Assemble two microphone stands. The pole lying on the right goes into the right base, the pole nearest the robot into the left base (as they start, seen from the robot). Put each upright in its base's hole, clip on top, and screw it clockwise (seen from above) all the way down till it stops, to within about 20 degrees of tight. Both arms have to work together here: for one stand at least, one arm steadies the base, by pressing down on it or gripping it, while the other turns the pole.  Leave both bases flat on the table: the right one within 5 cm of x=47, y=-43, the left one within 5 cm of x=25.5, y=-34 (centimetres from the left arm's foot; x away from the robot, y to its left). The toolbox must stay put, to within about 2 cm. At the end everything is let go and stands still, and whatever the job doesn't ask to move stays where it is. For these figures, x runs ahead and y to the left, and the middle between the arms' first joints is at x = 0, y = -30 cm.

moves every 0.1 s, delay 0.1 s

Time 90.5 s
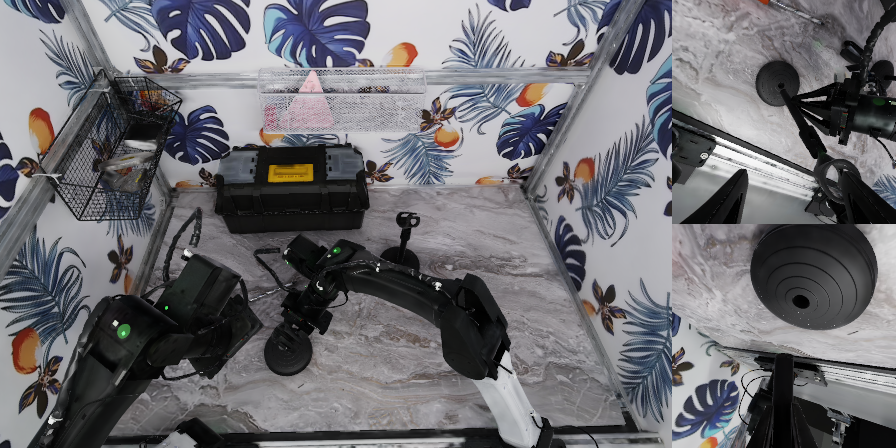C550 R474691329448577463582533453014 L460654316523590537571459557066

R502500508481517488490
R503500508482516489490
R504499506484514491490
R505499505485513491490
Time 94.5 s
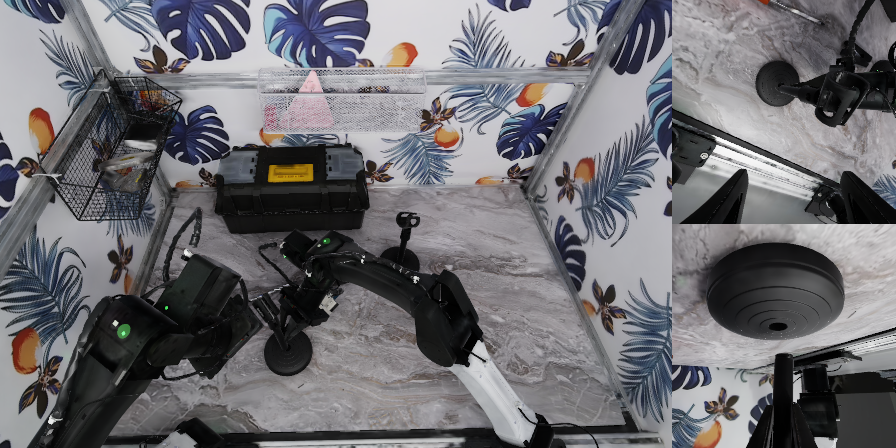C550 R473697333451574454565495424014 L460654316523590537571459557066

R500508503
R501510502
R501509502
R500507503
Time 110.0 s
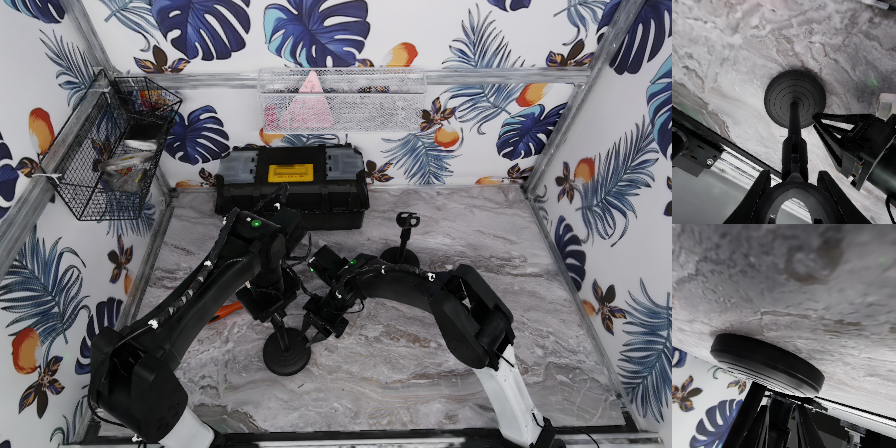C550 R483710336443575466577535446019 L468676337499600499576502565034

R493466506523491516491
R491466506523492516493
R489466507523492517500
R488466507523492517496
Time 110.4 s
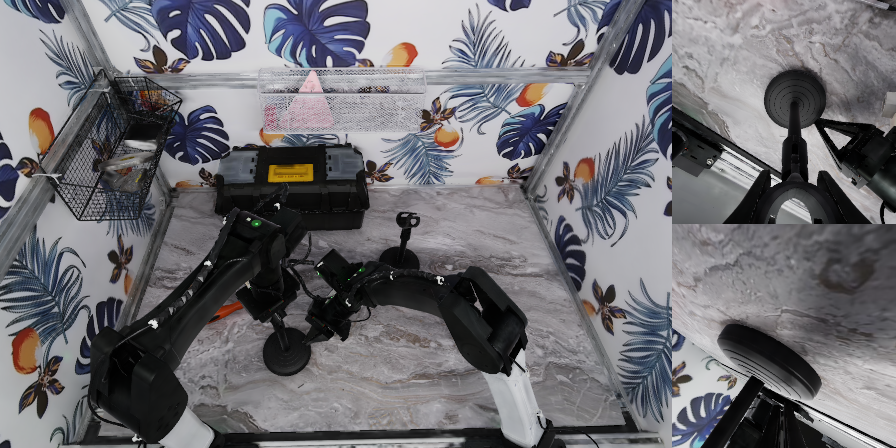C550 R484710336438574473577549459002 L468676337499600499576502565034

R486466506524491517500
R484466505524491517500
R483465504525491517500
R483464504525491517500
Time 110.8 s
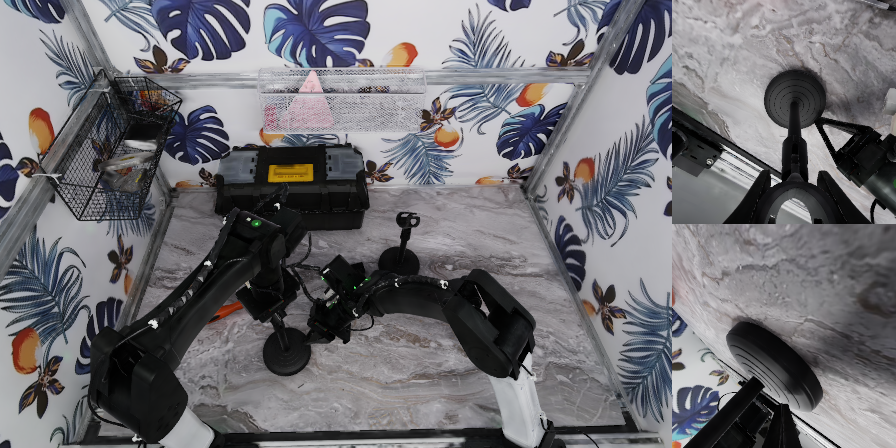C550 R483711336433572479574561473000 L468676337499600499576502565034

R483463505525492517500
R483463505525492517500
R482463505524492517500
R482465505521494515500
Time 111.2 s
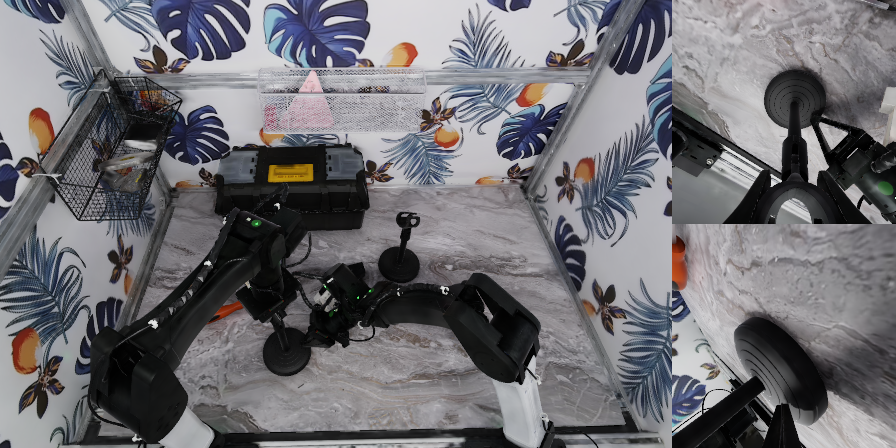C550 R482712336429569485570570489000 L468676337499600499576502565034

R482467505518495514500
R484470505514497512500
R487473504511497510500
R489478504509498509500
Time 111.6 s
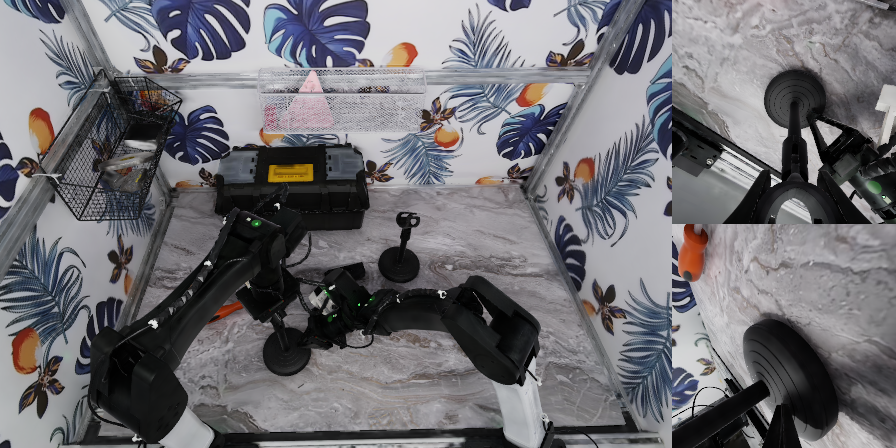C550 R480712336425565490566575500000 L468676337499600499576502565034

R490483503507498508500
R492491502505499506500
R494498501504499505500
R499508499502499501500
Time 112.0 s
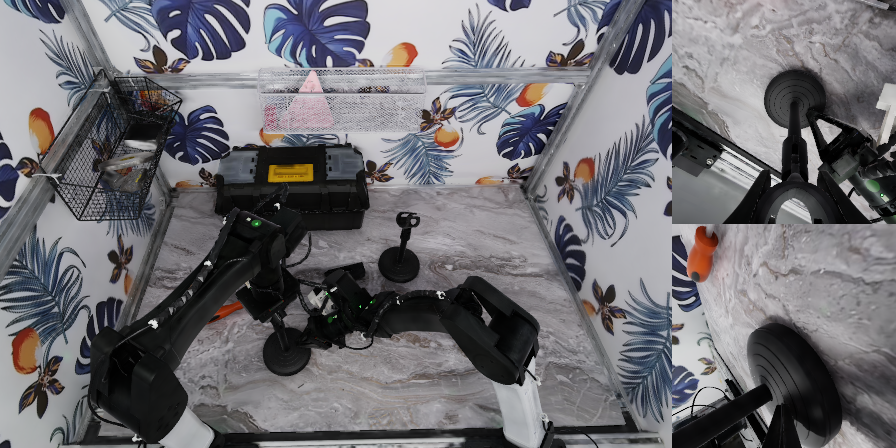C550 R479713336423563491563577503000 L468676337499600499576502565034

R503513497501500498500
R505517495499500496500
R509522493497501493500
R512527492496501491500
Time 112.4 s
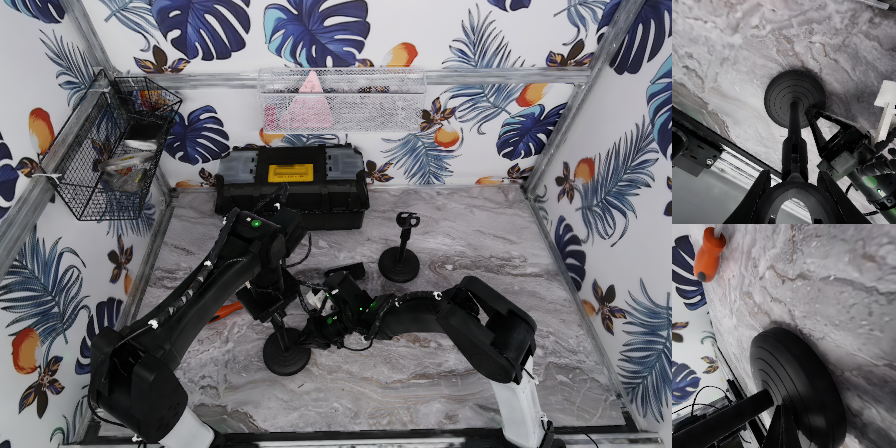C550 R478713337421561492560580505000 L468676337499600499576502565034

R515530490495502489500
R517533490495502488500
R518536489494502487500
R519537489493502486500
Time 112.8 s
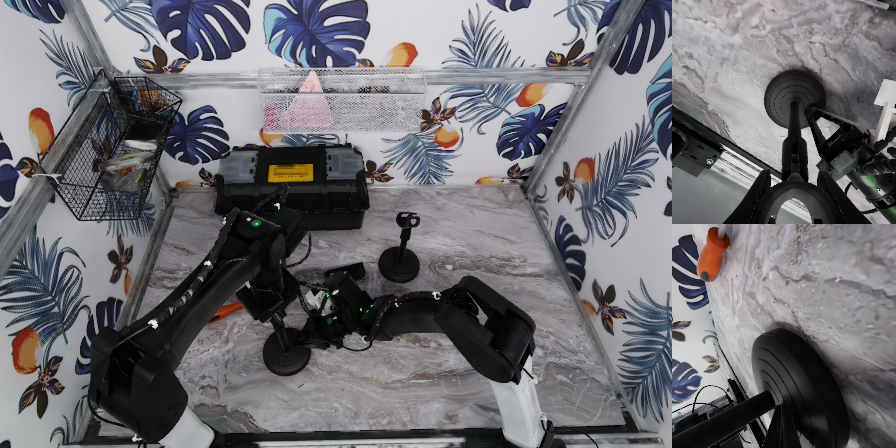C550 R477713337420559492559580506000 L468676337499600499576502565034

R520540488493503485500
R522543487492503484500
R523544487492503483500
R523544487492503483500
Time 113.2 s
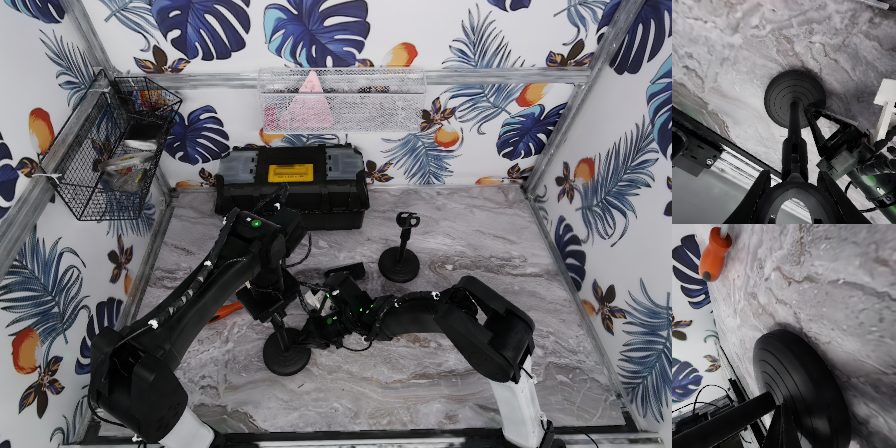C550 R477713337419559492558581506000 L468676337499600499576502565034

R523544487492503483500
R523544487492503483500
R523544487492503483500
R523544487492503483500
R523544487492503483500
R523544487492503483500
R523544487492503483500
R523544487492503483500 L503503497498503500490
R523544487492503482500 L506505495496505500490
R523544487493504482500 L505505495496505500490
R523544487493504482500 L504505496497510500490
R524544487493504482500 L503505497498516501490
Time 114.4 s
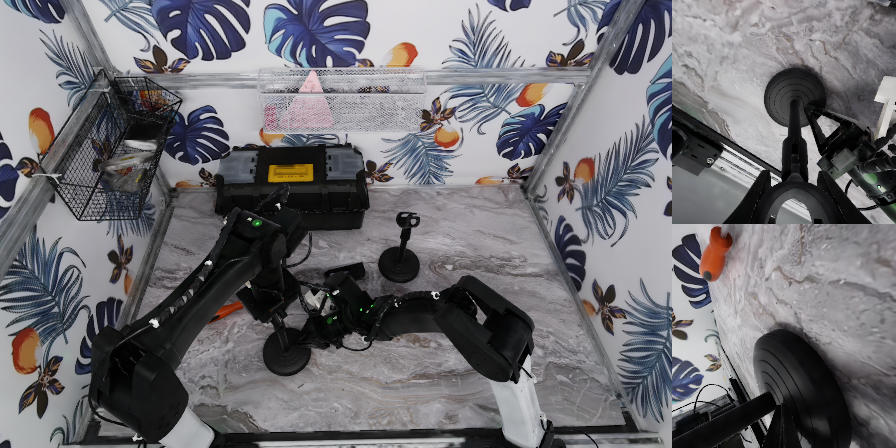C550 R477713337419558491558581506000 L469676337499600498576502565034

R523543487493504483500 L503505498498523501490
R523544487493504482500 L503505499498528501490
R523544487492504482500 L502505500498531501490
R524544487492504482500 L502505500498533501490
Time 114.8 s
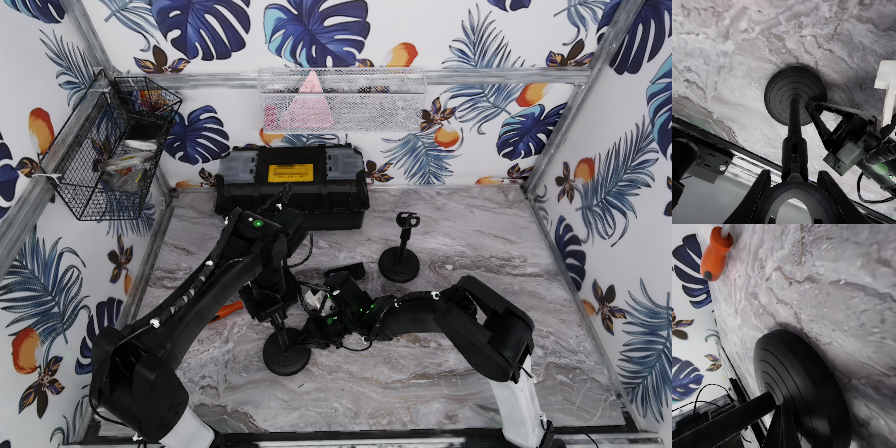C550 R477713337419558492558581506000 L469676337499600498586502550034

R523544487492504482500 L502505500499533501490
R523544487492504482500 L502505500499534501490
R523544487492504482500 L502505499499534501490
R524544487492504482500 L502505499498534501490
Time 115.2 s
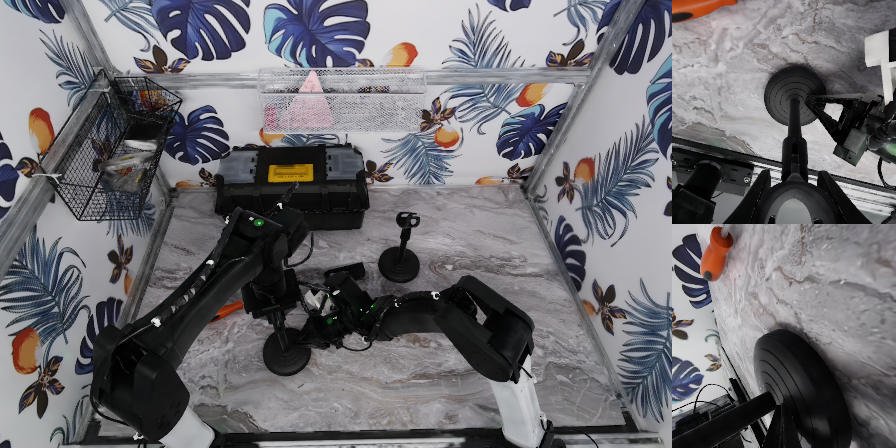C550 R477713337419558492558581506000 L470676337499600498597501524034

R523544487492504482500 L502505499498534502490
R523544487492504482500 L502505499498534502490
R524544487492504482500 L502505499498535502490
R523544487492504482500 L501505498498535502490
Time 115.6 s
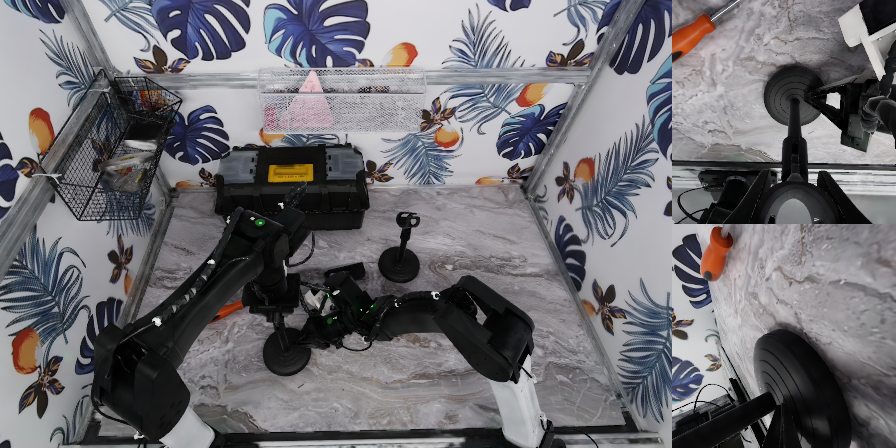C550 R477713337419558492558581506000 L471676337499600498600501495034

R523544487492504482500 L501505498498534502490
R524544487492504482500 L500505497498534502490
R523544487492504482500 L500504497498534502490
R523544487492504482500 L500504497499534502490
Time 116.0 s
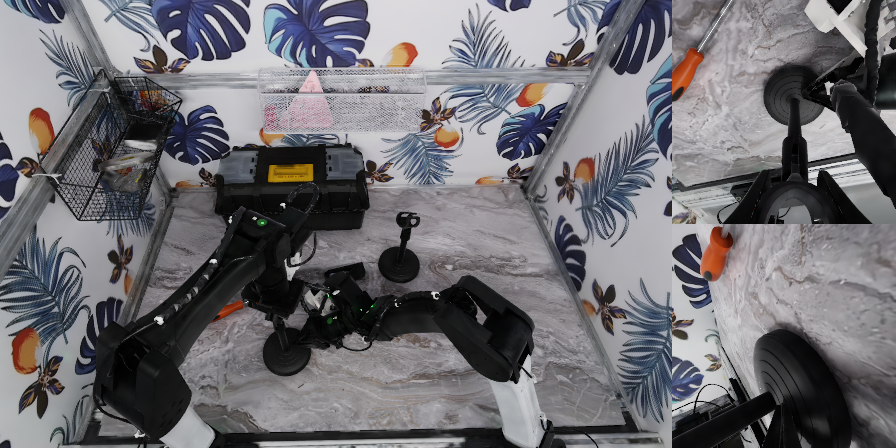C550 R477713337419558492558581506000 L471677337499600498594500466034

R523544487492504482500 L500503497499534502490
R523544487492504482500 L500503497499533501490
R523544487492504482500 L499503497499533501490
R524544487492504482500 L499502497499533502490
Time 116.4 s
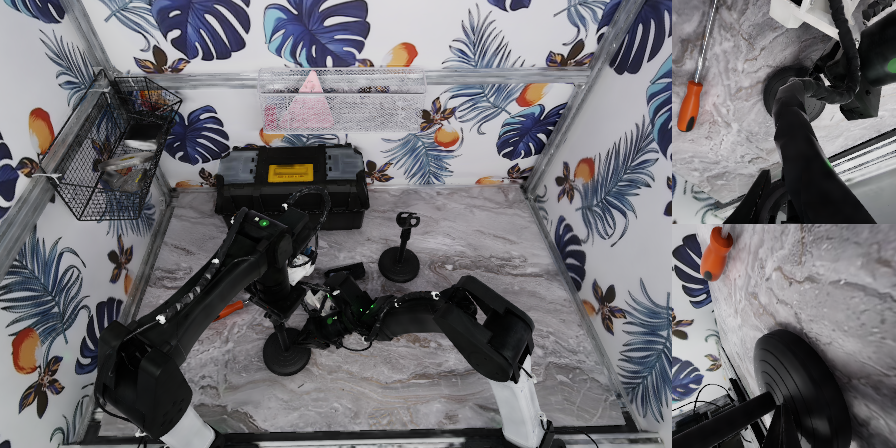C550 R477713337419558492558581506000 L472677337499600498580500440034

R524544487492504482500 L500500500500500500490
R524544487492504482500 L500500500500500500490
R523544487492504482500 L500499500
R524544487492504482500
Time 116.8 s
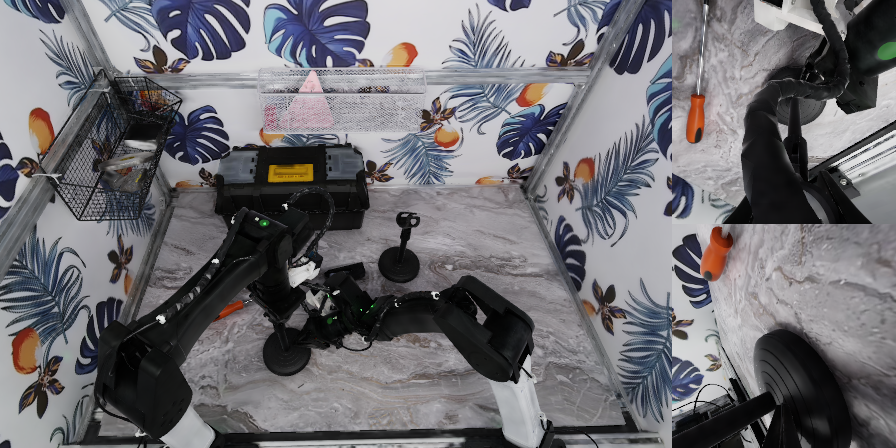C550 R477713337419558492558581506000 L472677337499600498574499432034

R524544487492504482500
R524544487492504482500 L501500499501501502490
R523544487492504482500 L503500498502502503490
R523544487492504482500 L503500498502502503490
R523544487492504482500 L502500498501502502490
R524544487492504482500 L501500499501503501490
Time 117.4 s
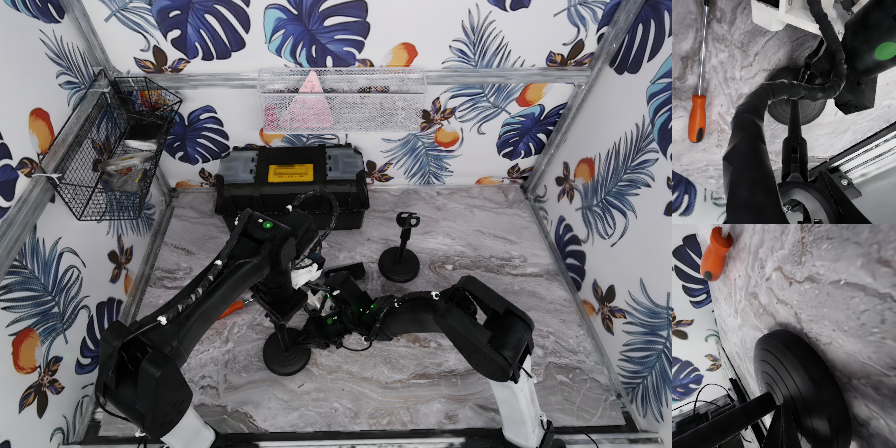C550 R477713337419558492558581506000 L473677336497600499573501432034

R523544487492504482500 L500500499501505501490
R524544487492504482500 L501500499500511501490
R523544487492504482500 L501500499500517501490
R524544487492504482500 L501500498500524501490
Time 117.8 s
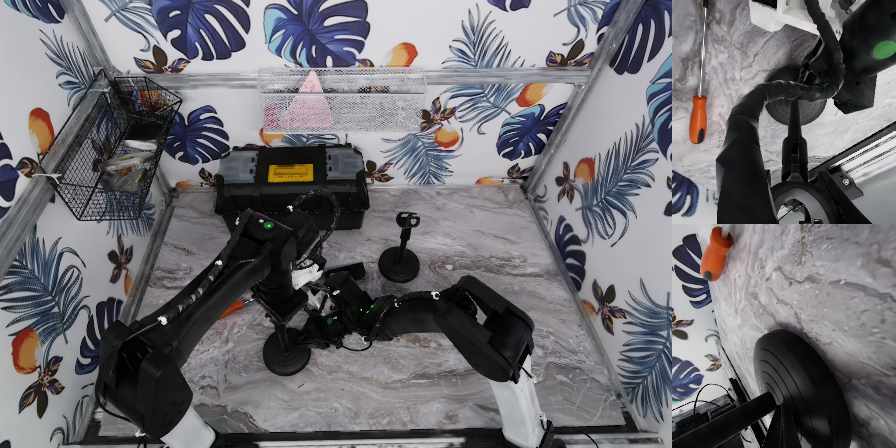C550 R477713337419558492558581506000 L473677336497600499571501429034

R524544487492504482500 L501500498500529501490
R524544487492504482500 L501500497500532501490
R523544487492504482500 L501500497500533501490
R523544487492504482500 L501500497500534501490
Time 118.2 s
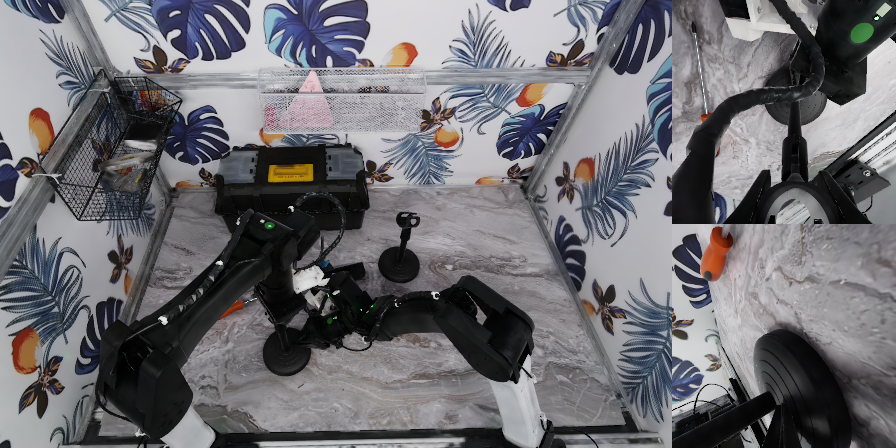C550 R477713337419558492558581506000 L473677336497600499553501415034

R524544487492504482500 L501500496500534501490
R523544487492504482500 L500500496500534501490
R524544487492504482500 L500500500500500500490
R524544487492504482500 L500500500500500500490
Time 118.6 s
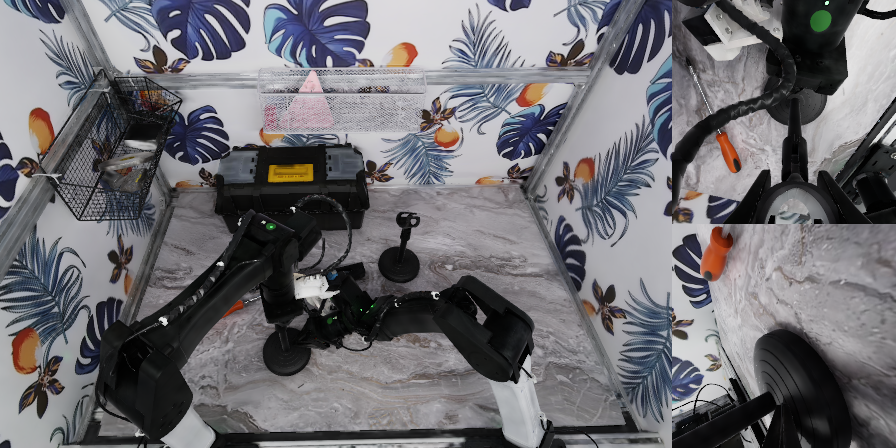C550 R477713337419558492558581506000 L474677335497600499529500404034

R524544487492504482500
R523544487492504482500
R524544487492504482500
R524544487492504482500 L500501499500503500490
R524544487492504482500 L500501498501505501490
R523544487492504482500 L500501497501511501490
R524544487492504482500 L500501497501517501490
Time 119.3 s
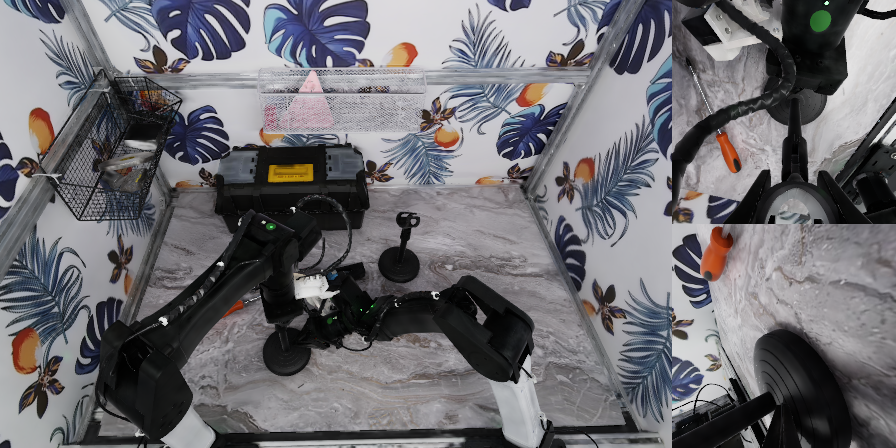C550 R477713337419558492558581506000 L474677335497600499529500404034

R523544487492504482500 L500501497501524501490
R523544487492504482500 L500501496500528501490
R524544487492504482500 L500501496500531501490
R524544487492504482500 L500501496501533501490
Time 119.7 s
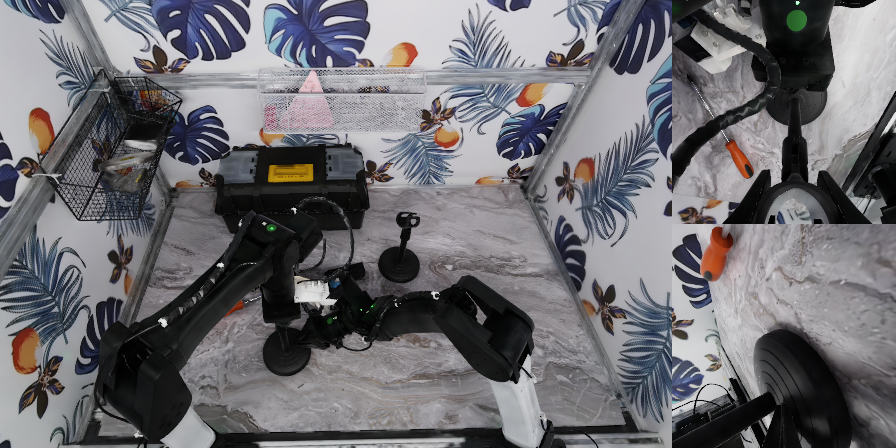C550 R477713337419558492558581506000 L474677335496600500512500401034

R524544487492504482500 L500501496501531501490
R524544487492504482500 L499501496501529501490
R524544487492504482500 L499501497500521501490
R524544487492504482500 L500500500500500500490
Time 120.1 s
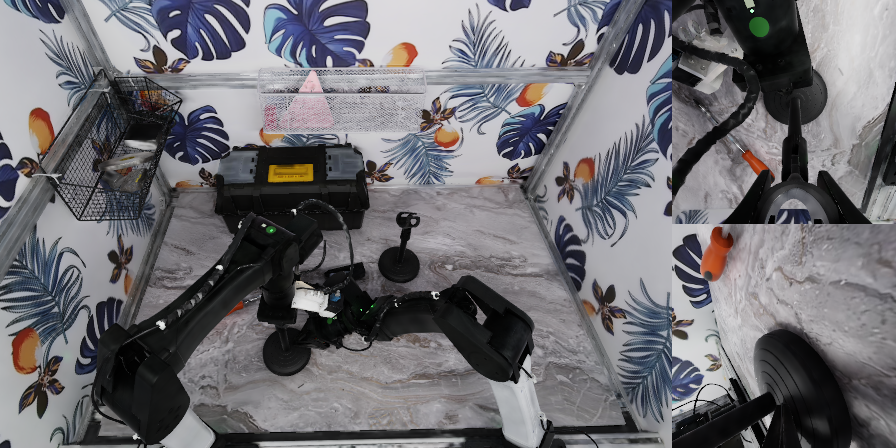C550 R477713337419558492558582506000 L474677334496600501488500401034

R524544487492504482500 L500500500500500500490
R524544487492504482500
R524544487492504482500
R524544487492504482500 L500501498
R524544487492504482500 L500501497502500500490
R524544487492504482500 L500501497
R524544487492504482500 L500501497
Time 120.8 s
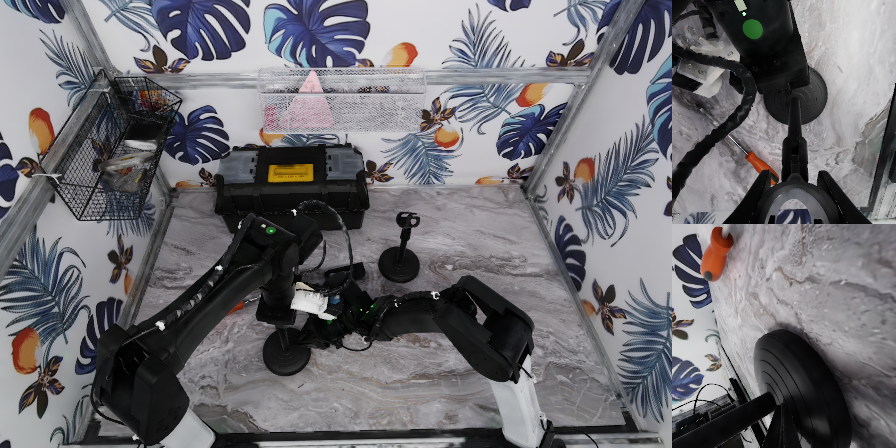C550 R477713337419558492558582506000 L474677334496600501486501401034

R524544487492504482500 L500501498501502500490
R524544487492504482500 L500501498501504500490
R524544487492504482500 L500501498501510501490
R524544487492504482500 L500501497501516501490
R524544487492504482500 L500501497501524501490
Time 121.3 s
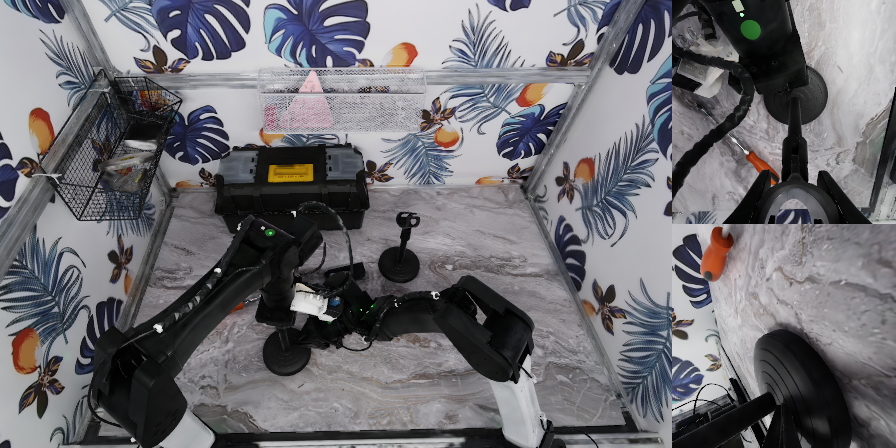C550 R477713337419558492558582506000 L474677334496600502484501401034

R524544487492504482500 L500501496501529501490
R524544487492504482500 L500501496501533501490
R524544487492504482500 L500501496501535501490
R525544486492504481500 L500501495500536501490
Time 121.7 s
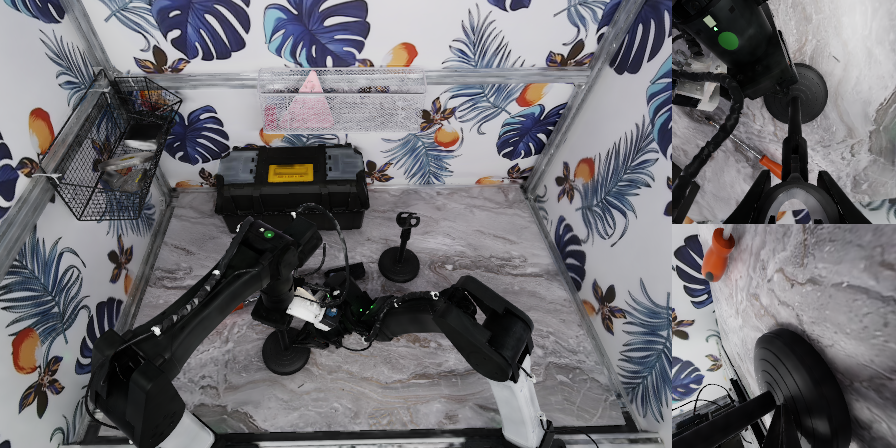C550 R477713337419557492557582506000 L473677333496600503464502407034

R525544486492503481500 L500501494500537501490
R525544485491503481500 L501501493500537501490
R526544485491503481500 L500500500500500500490
R526544484491503481500 L500500500500500500490
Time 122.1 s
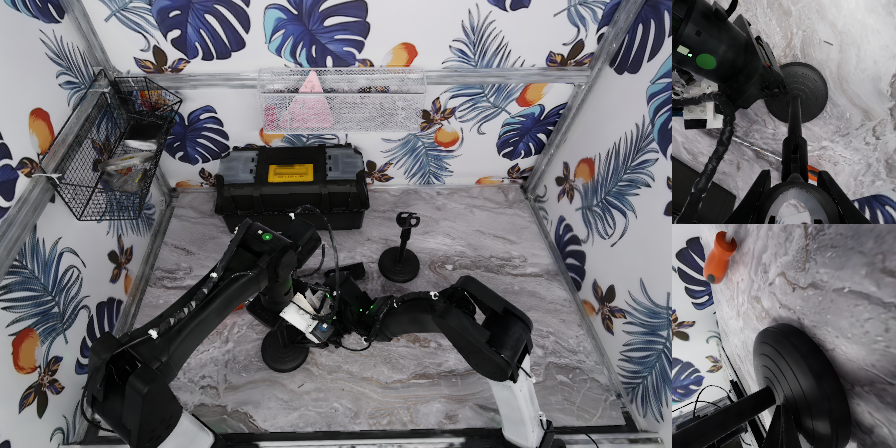C550 R476713338418557493557582507000 L472677334496600506441502419034

R526544484491503481500
R526544484491503481500
R526544484491503481500
R525542485491503481500
R525540485491503482500
R522532487493503484500
R519524488494503486500
R514510491496502490500
R509496494498501493500
R508493494499501494500
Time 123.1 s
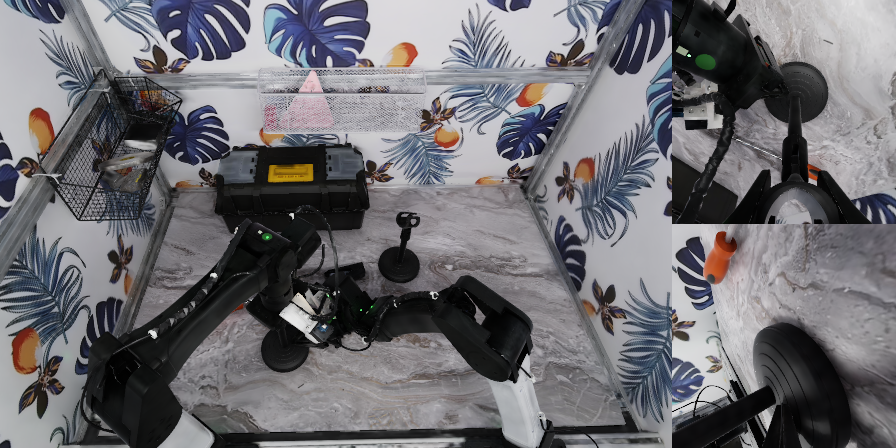C550 R477713338418557493557582507000 L472677334496600506441502419034

R506479496501501497500
R503465498502500501500
R500456499504500504500
R501442501506500506500
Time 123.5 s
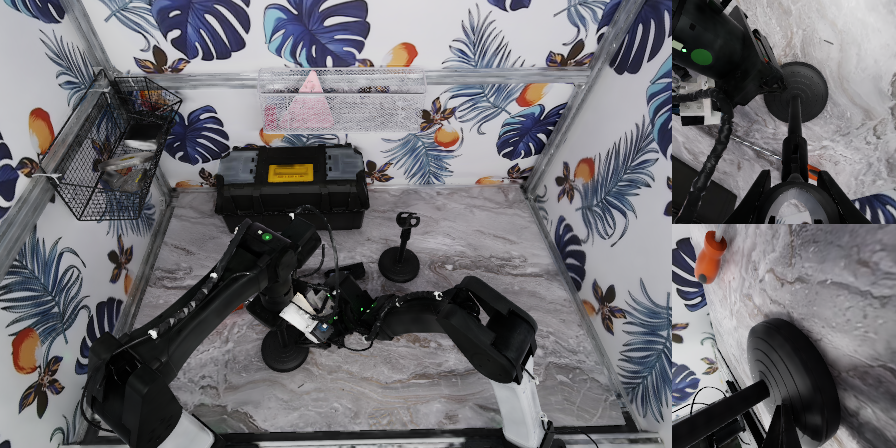C550 R479713337421561493561579505000 L472677334496600506442502419034

R504430503507501508500
R505432503507501508500
R514435503507504507500
R523442502506506505500 L501498500
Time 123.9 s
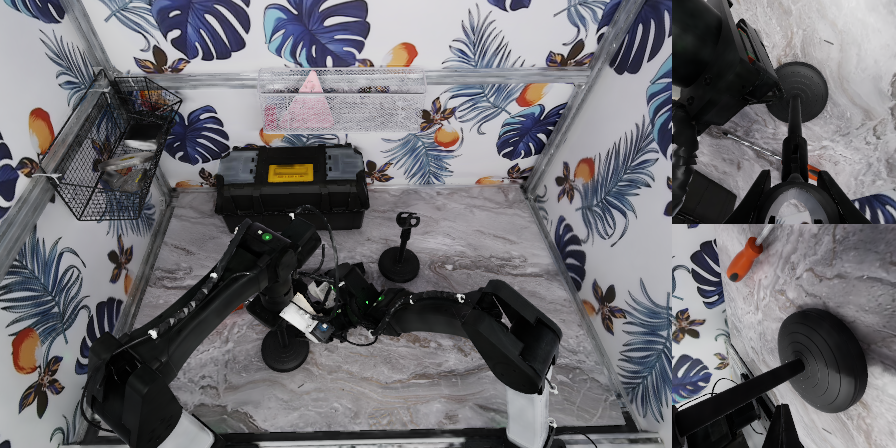C550 R480701337419558495558581507000 L472677334496600506442502419034

R523454502504506504500
R529460506503509503500 L501492500
R535466507503512502500 L501486500
R531472505502511501500 L501485500
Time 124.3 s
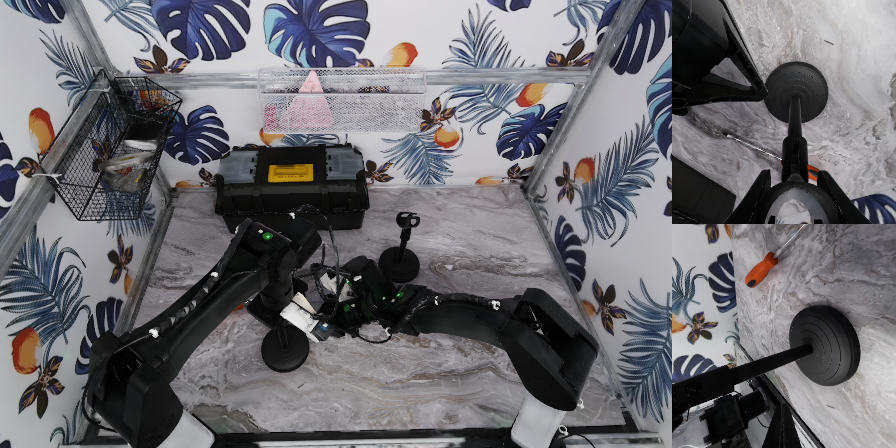C550 R487693337419558501558581506000 L473677334495600505442502418034

R533471507503512501514 L506477499501503499490
R534471509504513502505 L512469499502505499490
R532475508503511502500 L512470499502506498490
R536476509503512502500 L520474499502508498490
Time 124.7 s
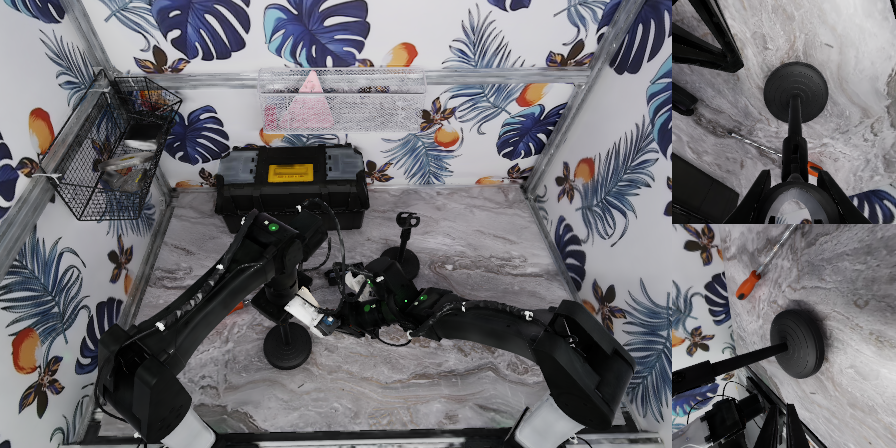C550 R498692338422561510562579499004 L476673335495600505441501419034

R537476510504512502507 L526479498501510499490
R534478508504511502508 L526482498501510500490
R535478508504512502513 L531485500502511499490
R536479509504512501509 L532486500503511498490
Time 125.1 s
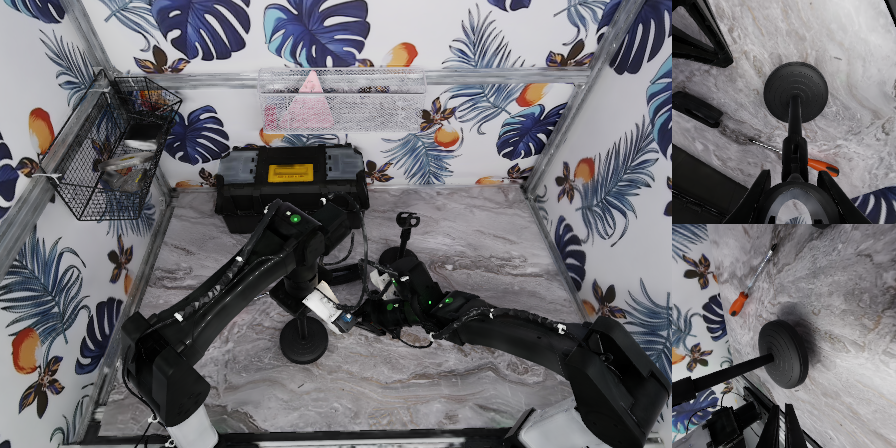C550 R510691340425563519563577492008 L485669336496600505434501425034

R534481507503511501500 L530487501503510498490
R538481508503512501510 L534489502504510497490
R540482508503512500510 L536489503504510496490
R535483506503510500505 L531489502504509496490
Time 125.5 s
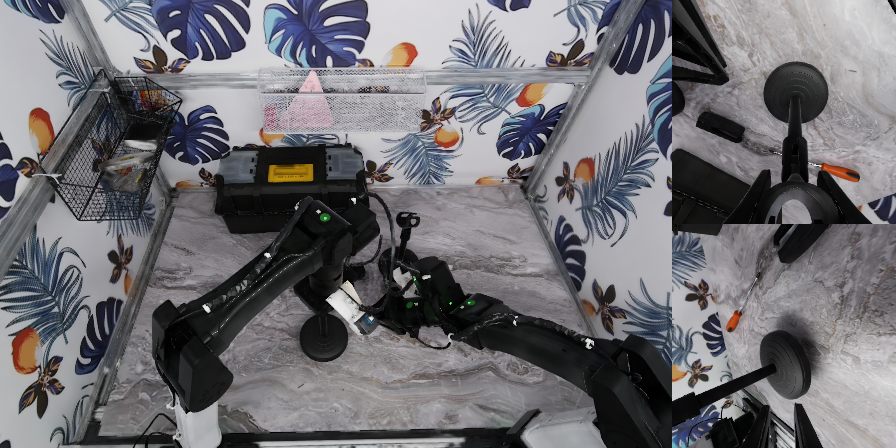C550 R521690343429565528563576485021 L496669337498600506428502431034

R536484506503511500509 L533489502505509496490
R538486505503511499509 L534489503505509495490
R535487504503509499505 L530488504505508495490
R537486505503509499510 L529491504505508495490
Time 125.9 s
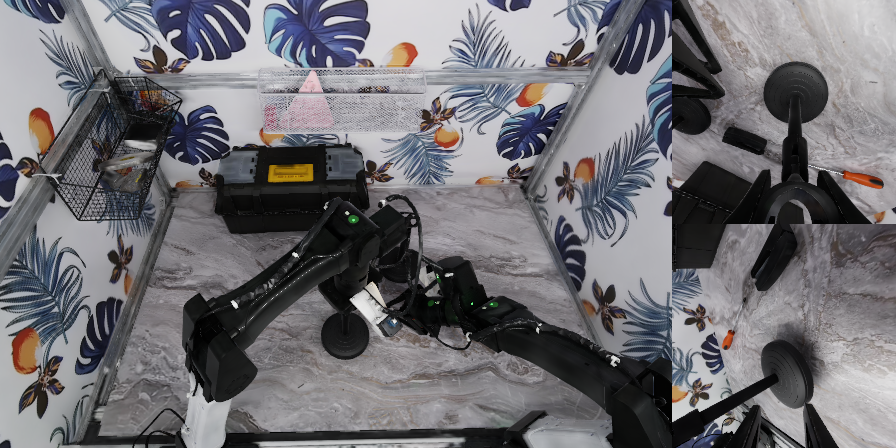C550 R533691345435567536563574475032 L508670338500600508422505437034

R538486505503510498510 L528492503505508496490
R534487504503509499506 L525491503505507496490
R535487503503509498510 L522494503504506497490
R538488503502509498509 L519497503503506497490
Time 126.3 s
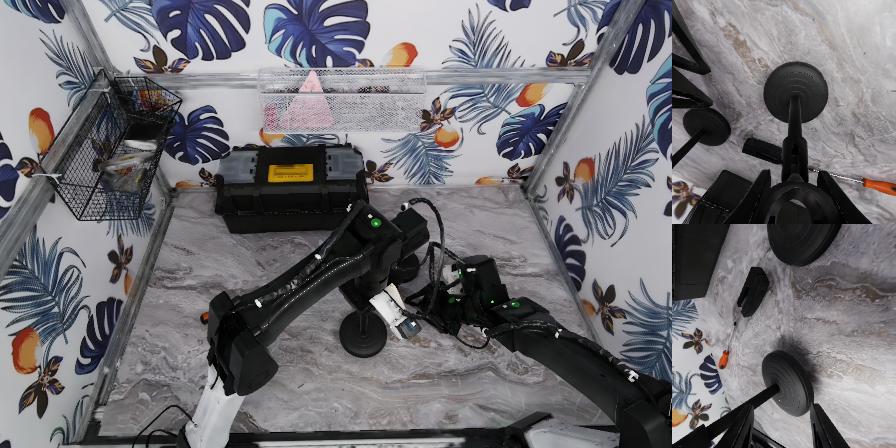C550 R544691348442570542562571467045 L516671338502600509419507441034

R534489503502508498505 L514496504503505498490
R535488502502508498507 L511497503503505498490
R532488501502507499507 L509497502502504499490
R532486502503507499500 L507496502502504499490
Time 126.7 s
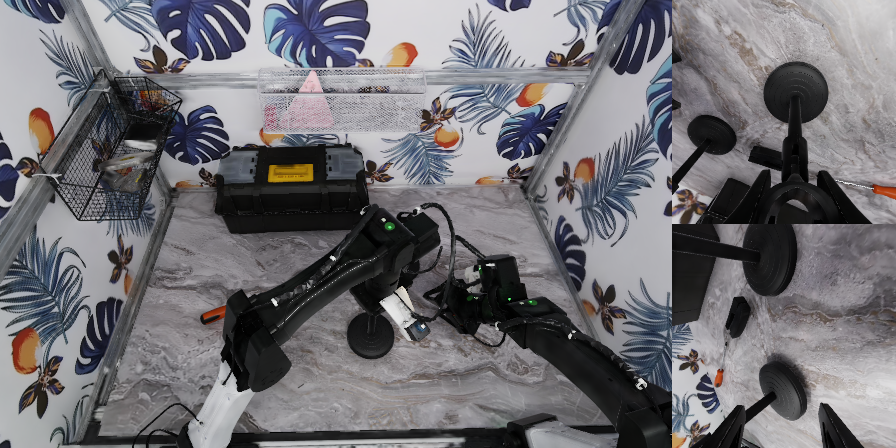C550 R556692350450573546560568458056 L521675339501600508418506443034

R526484502504505500500 L506497502502504499490
R519482501504503500500 L503497501502504499490
R514480502505502501500 L502495501502504499490
R511479503506502501500 L501495501502504499490
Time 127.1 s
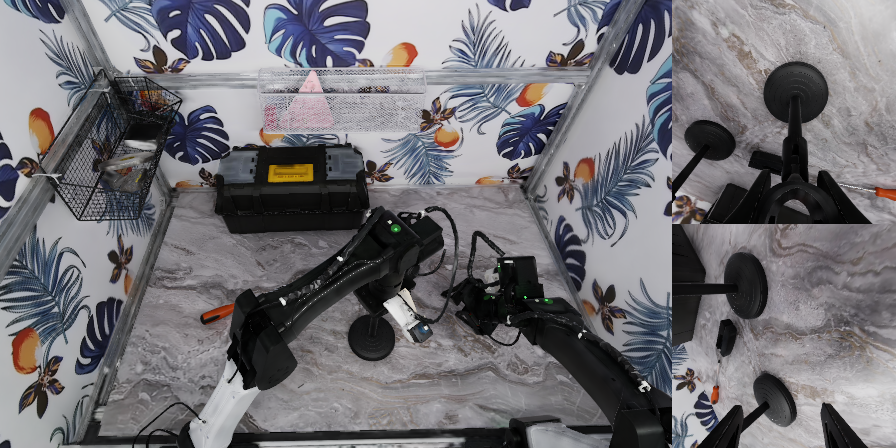C550 R566693350457576548558565451058 L522677339500600507418504443034

R509477504507501501500 L501496501502504499490
R505476504507500501500 L501496500502504499490
R504475505507500501500 L501498500501504500490
R505474506508500501500 L501501500501504501490
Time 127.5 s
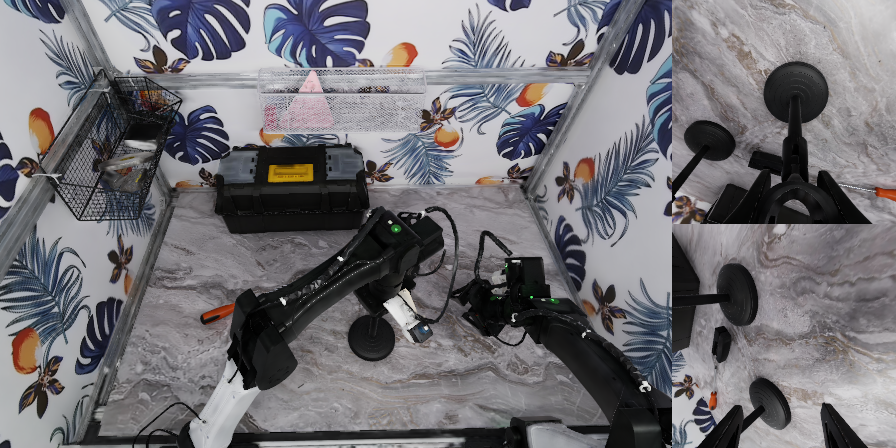C550 R569694350459577548557563448058 L522677339500600507418504443034

R507474507508501501500 L501504500500504501490
R504475506508501502500 L501505500500504502490
R500475505508500502500 L501506500500504502490
R498475505508499502500 L501506500500504502490
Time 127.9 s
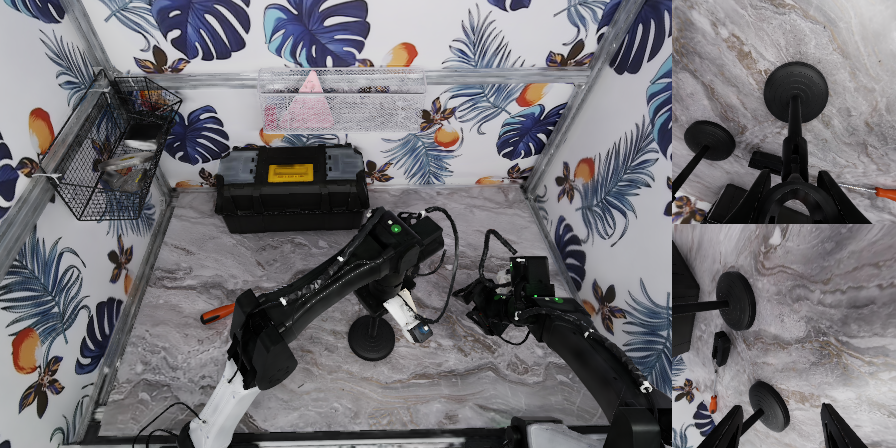C550 R571694351460577549557563447058 L522677339500600507418504443034

R498475505508499502500 L501506500500504502490
R498475505508499502500 L501506500500504502490
R498475505508499502500 L501506500500504502490
R498475505508499502500 L501506501500503502490
R499478505507499501500 L500505501500503502490
R499486503504499501500 L500505501499503501490
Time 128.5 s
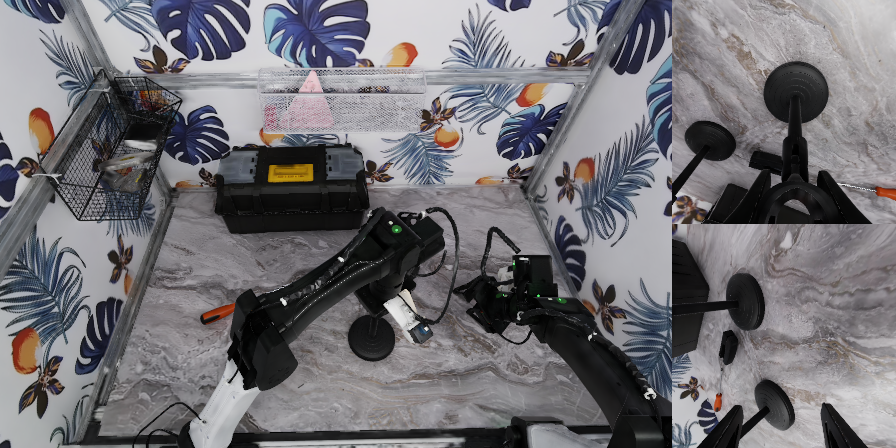C550 R571690351459575552556566450058 L522677339500600508418504444034

R499496500 L500505501499503501490
L500505501499503501490
L500505501499503501490
L500505501499503502490
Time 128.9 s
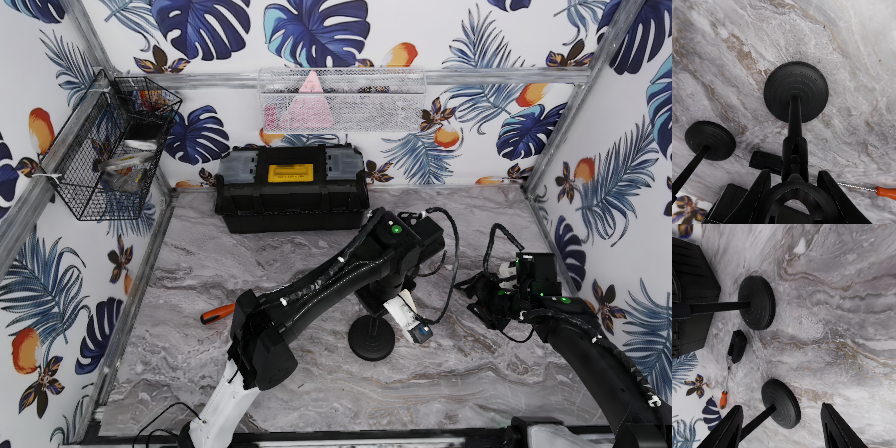C550 R571688352458573554556568452058 L522677339500600508418504444034

L500505501499503501490
L500505501499503501490
L500506501499503501490
L500506501499503501490
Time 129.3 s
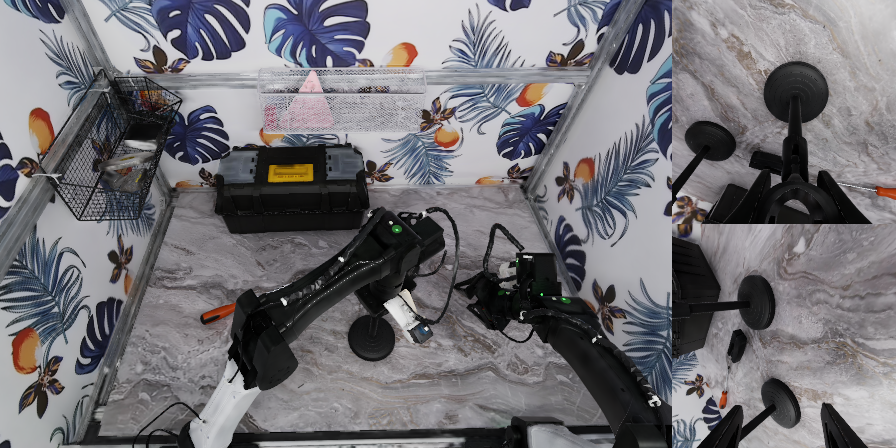C550 R571688352458573554556567452058 L522677339500600508417504444034

L500505500499503501490
L500505501
L500505501
L500505501
L500505501
L500505500
L500505501
L500505500499502501514
L500505501499502501514
L500505501499502501513
hold
L499495500
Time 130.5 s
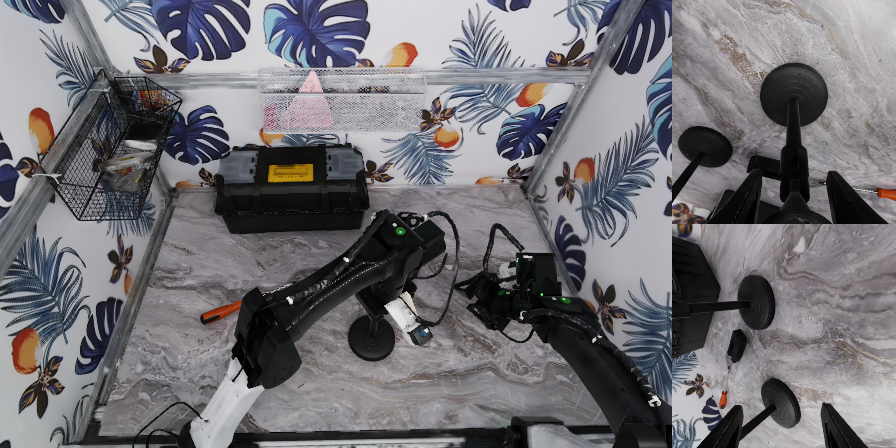C550 R571688352458573554556567452058 L522680339497600506417501444047

L499493500
L499489499501501497520
L499484500502501495520
L497471498503501491517
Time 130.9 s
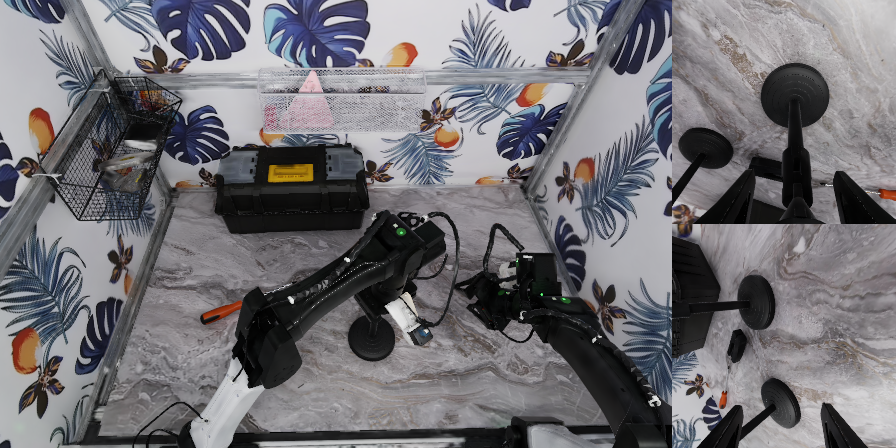C550 R571688352458573554556567452058 L523681339497600506416501445061

L495458496504501487508
L486443492507501483500
L478433488509501481500
L467442486508501484500
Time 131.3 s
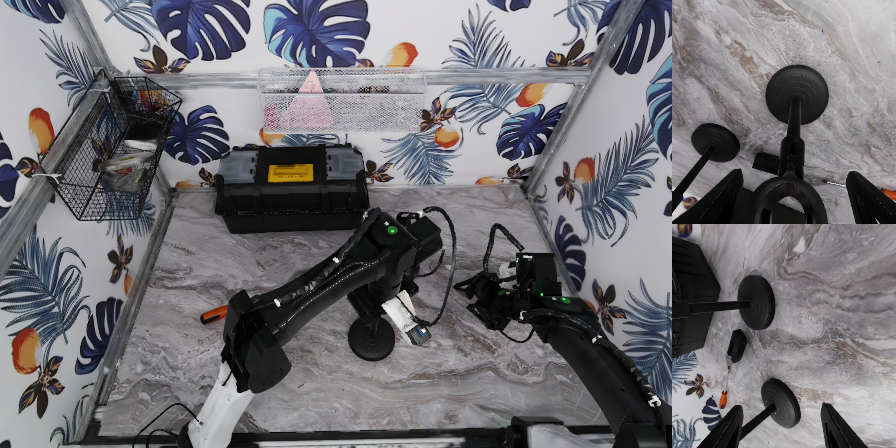C550 R571688352458573554556567452058 L521674337504600508416508446074

L463455488507500487500
L463469490506500491500
L464478490505500493500
L463481490506501494500
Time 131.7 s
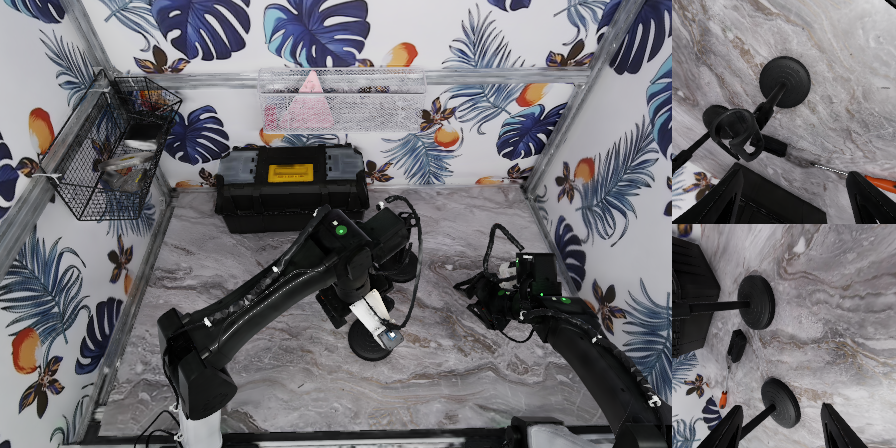C550 R571688352458573554556567452058 L508663332513598514417518447074

L462481490506501494500
L470481493506501494500
L475482495505500494500
L479486495505500495500
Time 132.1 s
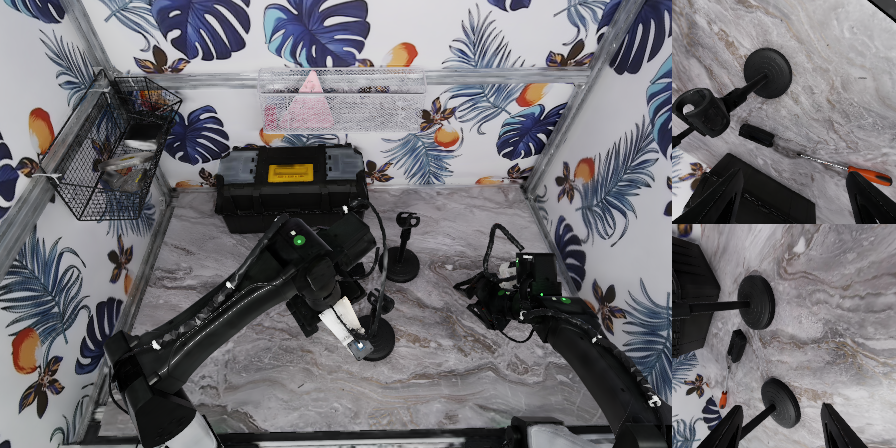C550 R571688352458573554556567452058 L497660328515598516418521448074

L480489495504500496500
L482487495504501495500
L484487497504500495500
L486488497504500496500
